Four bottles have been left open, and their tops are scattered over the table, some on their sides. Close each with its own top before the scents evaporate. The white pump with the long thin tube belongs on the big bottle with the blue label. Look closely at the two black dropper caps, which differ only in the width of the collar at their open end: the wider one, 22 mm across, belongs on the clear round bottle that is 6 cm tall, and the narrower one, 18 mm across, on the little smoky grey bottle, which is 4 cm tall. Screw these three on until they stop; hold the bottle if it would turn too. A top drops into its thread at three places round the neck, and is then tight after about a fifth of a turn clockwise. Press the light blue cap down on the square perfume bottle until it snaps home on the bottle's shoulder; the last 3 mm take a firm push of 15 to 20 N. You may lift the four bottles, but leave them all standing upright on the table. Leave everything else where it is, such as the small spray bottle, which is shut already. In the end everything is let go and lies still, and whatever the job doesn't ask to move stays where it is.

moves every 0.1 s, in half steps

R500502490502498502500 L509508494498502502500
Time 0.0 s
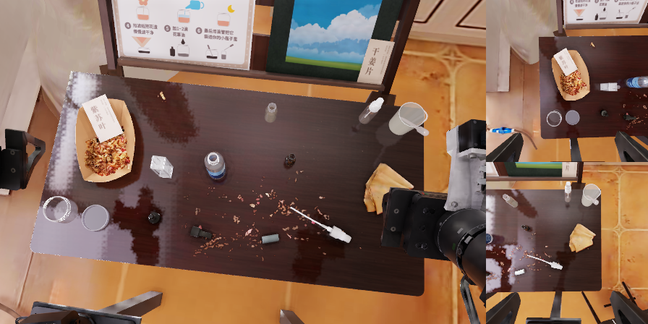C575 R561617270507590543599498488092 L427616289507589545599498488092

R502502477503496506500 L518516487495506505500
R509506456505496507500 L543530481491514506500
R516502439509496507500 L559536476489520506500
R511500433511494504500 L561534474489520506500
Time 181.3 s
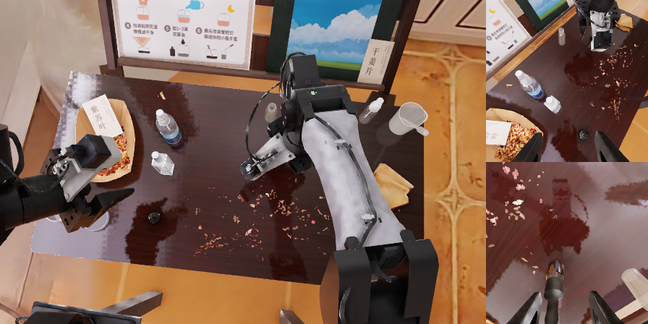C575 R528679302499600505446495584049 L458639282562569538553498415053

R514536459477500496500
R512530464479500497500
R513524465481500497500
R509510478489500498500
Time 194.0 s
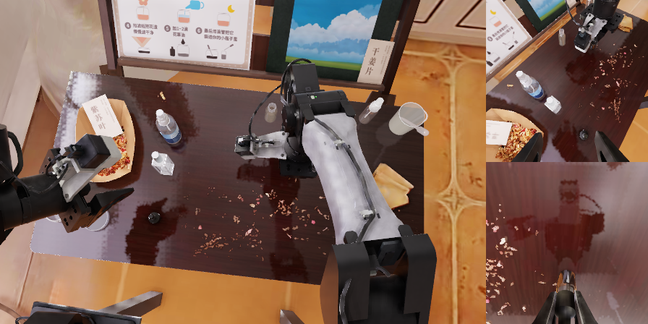C575 R529682298500600499510501599018 L458639282562569538553499415053

R499496508504562499500
R499494508504562499500
R498486511506562501500
R498478512508562501500
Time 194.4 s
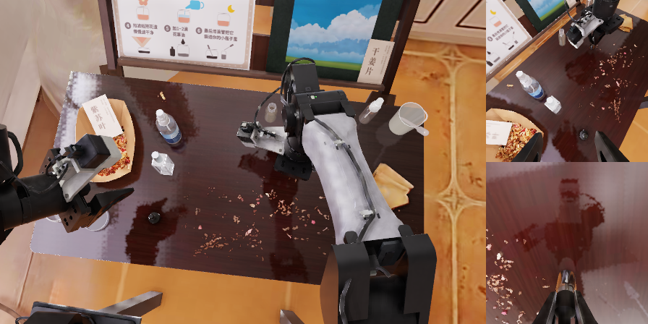C575 R528682298501600498536501593018 L458639282562569538553499415053

R498478512508562501500
R498478512508562501500
R498482512508562501500
R498484512506562501500
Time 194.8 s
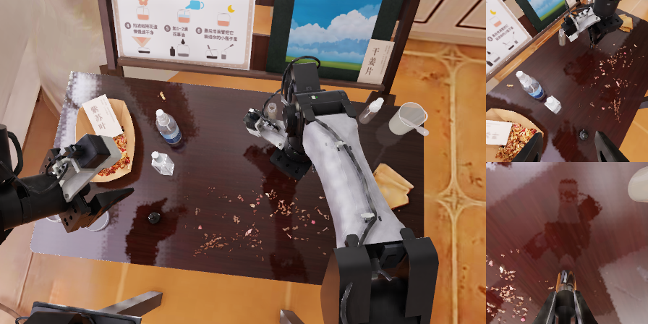C575 R528681299501600499560500580018 L458639282562569538553499415053

R498484512506562501500
R498484512506562501500
R499480516508562501500
R497478519511562502500
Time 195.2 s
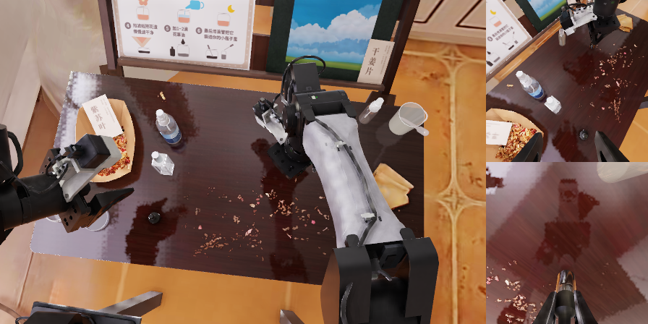C575 R528681299501600499579500561018 L458639282562569538553499415053

R497478519511562502500 L510496498505502495500
R497476519511562502500 L520492497511504490500
R497478519509562503500 L530492497522506484500
R497480519509562503500 L539498502529508479500
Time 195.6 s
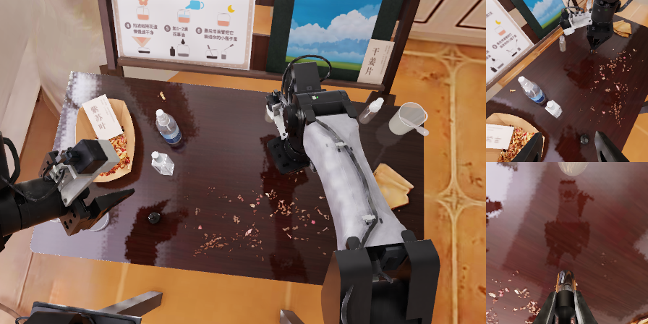C575 R529680299500600499593500538018 L459638281565564542553502415053

R498474514506546501500 L545502505537512476500
R498466511504530501500 L549496512542512475500
R493444507504518501500 L550490518546514472500
R489424506504510501500 L552482520548516472500
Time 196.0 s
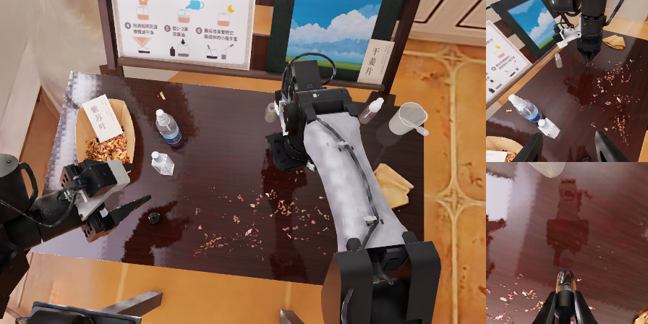C575 R529678300500600499597500525018 L465640281573549547549510413053

R469410499510504509500 L548478520546516472500
R452404492511500516500 L545476517544516472500
R443412485511498520500 L538474512541514477500
R433416485514494524500 L536476510539514477500
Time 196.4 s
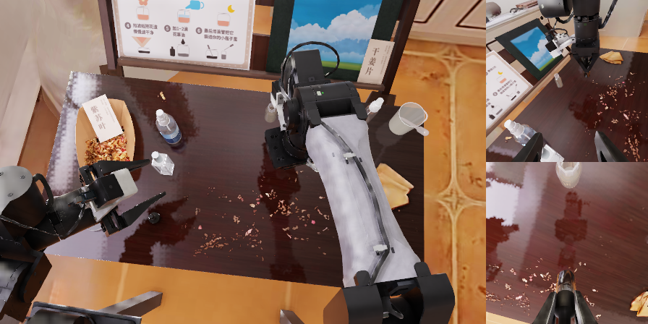C575 R524667299495600504596504527018 L471640282581533548544519412053

R429418485514492526500 L536482510535514480500
R424418484517490528500 L536490510531514481500
R422418482517490530500 L534496509529516481500
R420416483517488530500 L533492505531516481500
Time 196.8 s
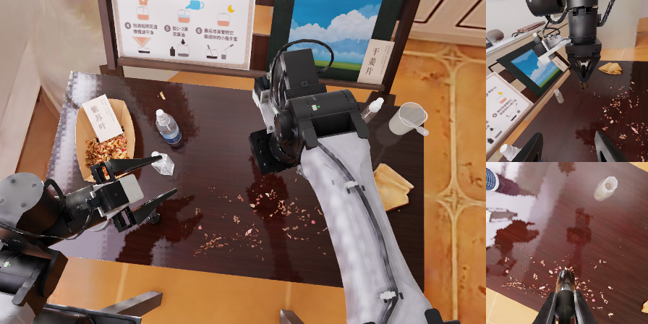C575 R515656296483598511593512533018 L475640284587520546540526412053

R420418483517488530500 L533488501533516480500
R420418483517486532500 L528490497532514483500
R423420486517486530500 L522494496526510486500
R429422489517488530500 L515496495522508488500
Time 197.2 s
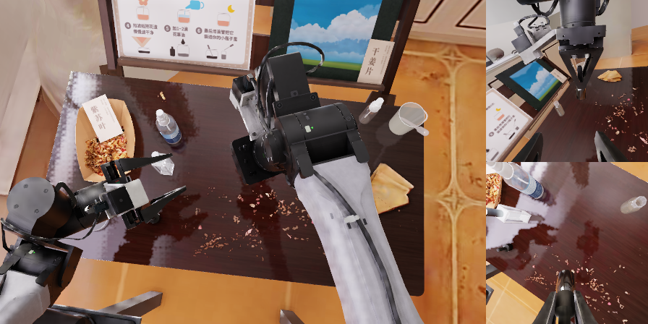C575 R505647292471594515589520541018 L479641285590510542537532413053

R440432496514492524500 L513498492519506491500
R446440503516492524500 L509502492513504494500
R449446508516494522500 L507508491507502495500
R451448512518494521500 L505512493
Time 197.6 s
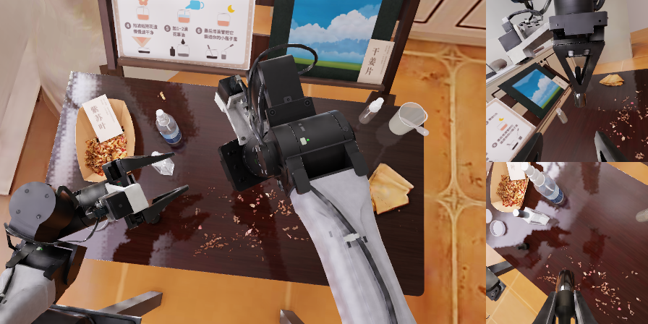C575 R500642290464592516585525546018 L480640285591505540536537414053

R456452517517496519500 L505518491
R467462520517498515500 L503516495502498500500
R475472520514500512500 L502512498
R481480519513500508500 L498510500502496500500
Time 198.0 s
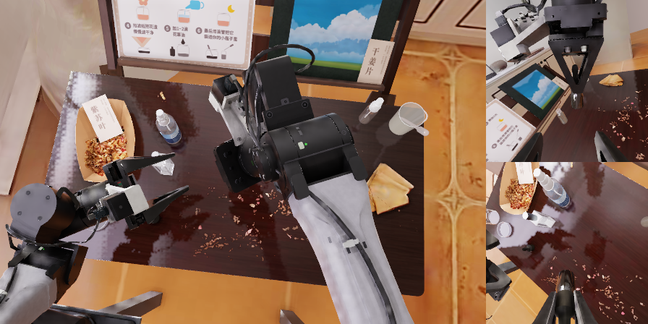C575 R498641290462591517584526548018 L480640285592504540536537414053

R485486519511500506500 L498510502502494500500
R486492516509500505500 L497508505502492500500
R486492516509500505500 L497508505502492500500
R486492516509500505500 L497508505502494500500
R486492516509500505500 L498508502502494500500
R486490516509500505500 L498508502502494500500
R486490516509500505500 L498508502502494500500
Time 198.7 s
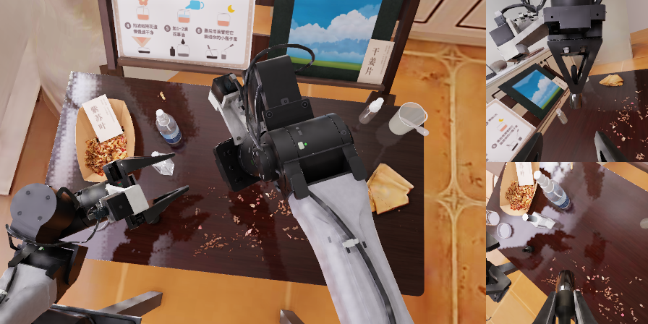C575 R498641290461590518584526548018 L480640285592504540536537414053

R488492514509500505500 L498508502502494500500
R488492512507500505500 L498508502502494500500
R487492510507500505500 L498508502502494500500
R489490510507500505500 L498508502
